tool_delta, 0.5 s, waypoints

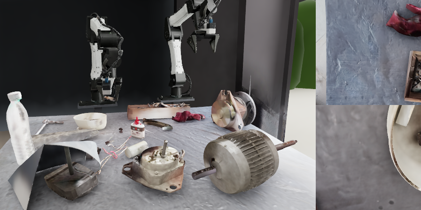R -204 252 1060, -1 100 0, -100 -1 -8, 52. L 223 60 1244, 11 90 -43, -96 -1 -27, 94. Camera 369, 0 26 97, 100 0 0

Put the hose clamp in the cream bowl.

R560585545501499496482 L500500500
